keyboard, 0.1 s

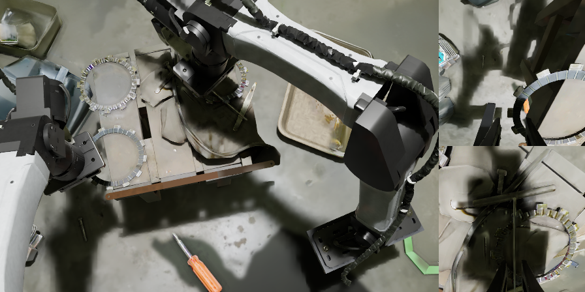R -26 677 307, -10 99 9, 69 0 73, 17. L -239 712 148, -1 100 6, 88 -2 48, 29. Camera 1054, 0 97 26, 100 0 0

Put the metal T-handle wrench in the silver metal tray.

R> f3 x1 L> f3 x1
